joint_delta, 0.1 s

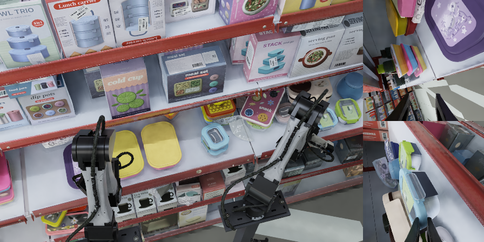R joints -47 154 52 72 10 96, 298 -598 80, 45 -74 -49, -25 42 -87, 12. L joints -15 119 9 57 -47 48, 259 291 168, 59 61 -54, -38 -37 -84, 35. Camera -423 113 1562, 50 -13 -85, -25 -97 0

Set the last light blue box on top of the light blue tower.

R499498495504495495488 L500500500500500500501
